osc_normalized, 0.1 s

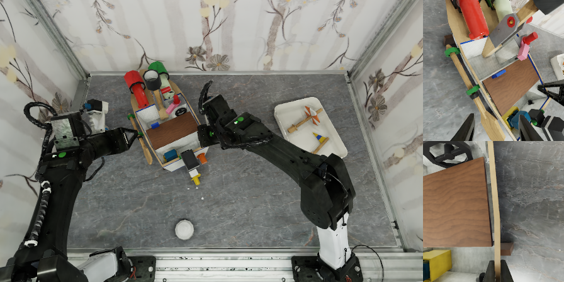R 397 59 102, 34 43 -84, 35 -88 -31, 7. L 356 283 192, 64 -45 -62, -12 -86 49, 49. Camera 2 36 858, 45 0 -89, 0 -100 0

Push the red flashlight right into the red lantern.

[0.000, 0.000, 0.000, 0.000, 0.000, 0.000, 1.00, 0.049, 0.007, 0.013, 0.001, -0.008, -0.020, 0.01]
